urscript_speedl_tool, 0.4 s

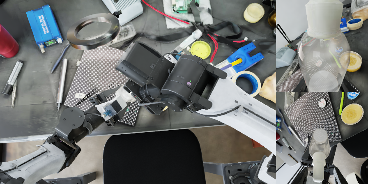R 1 588 157, -32 93 17, 72 36 -60, 47. L -42 695 179, 73 21 65, 56 35 -75, 50. Camera 820, 0 97 26, 100 0 0

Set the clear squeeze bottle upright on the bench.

speedl(in_tool([-0.001, -0.011, -0.132, 0.35, -0.05, -0.01]), a=5) # right
rq_move(128) # right
speedl(in_tool([-0.024, -0.059, -0.030, -0.01, -0.13, -0.01]), a=5) # left
rq_move(137) # left
